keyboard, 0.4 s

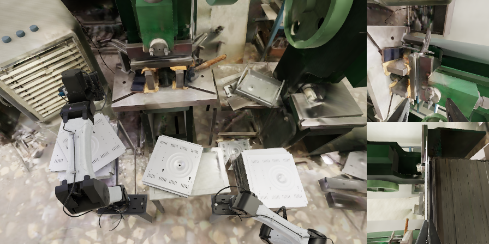R 534 1158 144, 56 4 82, 0 100 -4, 2. L -342 605 552, -9 40 91, -9 -92 39, 47. Camera 966, 0 86 51, 100 0 0

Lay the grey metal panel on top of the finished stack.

R> r1 x2
